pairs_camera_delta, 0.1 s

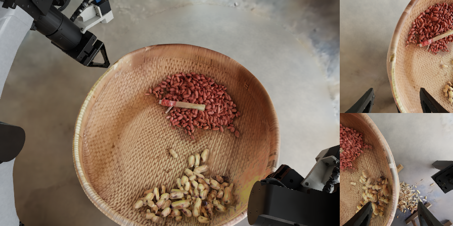R 214 148 510, 6 5 100, 75 66 -8, 66. L -177 -133 654, 38 31 87, 74 47 -48, 66. Camera 1054, -2 -42 -91

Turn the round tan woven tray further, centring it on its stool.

R: rotation rx=+0.0 ry=+0.0 rz=-0.1 grip=+1 | L: position x=-2 y=+5 z=-1 rotation rx=-1.0 ry=-0.4 rz=+0.1 grip=+1
